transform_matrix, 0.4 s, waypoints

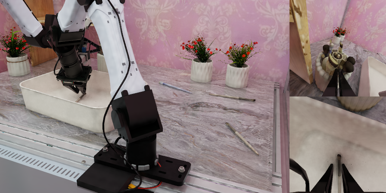R 283 56 28, 44 11 -89, 22 -97 -1, 21. L 468 96 132, 42 -89 -16, -84 -45 30, 4. Camera -438 -509 378, 84 38 -39, 41 -91 0
right matrix: 0.872 0.224 0.436 0.283 0.194 -0.974 0.113 0.056 0.450 -0.014 -0.893 0.028; gripper: 0.021
left matrix: 0.342 -0.841 0.419 0.468 -0.008 -0.449 -0.894 0.096 0.940 0.302 -0.160 0.132; gripper: 0.004

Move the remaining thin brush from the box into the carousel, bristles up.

right matrix: 0.878 0.232 0.418 0.279 0.209 -0.973 0.102 0.051 0.430 -0.002 -0.903 0.013
left matrix: 0.388 -0.826 0.409 0.465 -0.015 -0.450 -0.893 0.096 0.922 0.341 -0.187 0.118; gripper: 0.005
